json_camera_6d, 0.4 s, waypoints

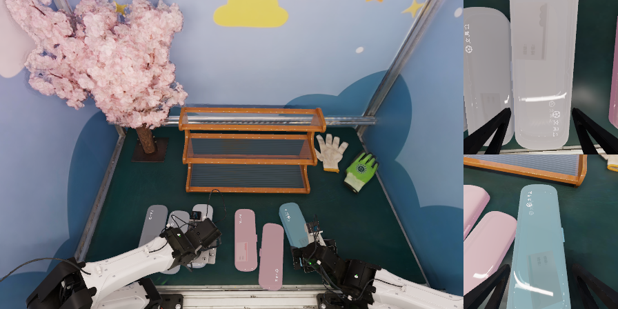R 251 309 838, -15 -9 98, 98 -16 14, 92. L -117 315 821, 1 34 94, 100 5 -3, 92. Camera 877, 2 -63 -78
{"right": {"position": [0.251, 0.309, 0.838], "rotation": [-0.147, -0.983, -0.110, 0.977, -0.161, 0.138], "gripper": 0.092}, "left": {"position": [-0.117, 0.315, 0.821], "rotation": [0.059, -0.940, 0.335, 0.998, 0.054, -0.027], "gripper": 0.092}}

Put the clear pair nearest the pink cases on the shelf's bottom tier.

{"right": {"position": [0.250, 0.321, 0.852], "rotation": [-0.139, -0.982, -0.124, 0.977, -0.157, 0.144], "gripper": 0.093}, "left": {"position": [-0.113, 0.343, 0.801], "rotation": [0.054, -0.981, 0.187, 0.998, 0.050, -0.026], "gripper": 0.093}}
